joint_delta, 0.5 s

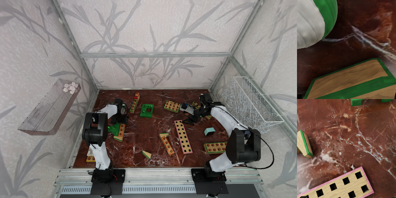R joints 2 91 68 -51 -38 -65, 329 -192 151, 21 62 -75, 95 -31 1, 84. L joints -4 111 71 -45 0 1, 363 277 16, 9 -1 -100, -10 -99 0, 84. Camera -116 56 886, 64 0 -77, -1 -100 -1

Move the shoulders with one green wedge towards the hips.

R500504499486487498499 L501461549435502500501
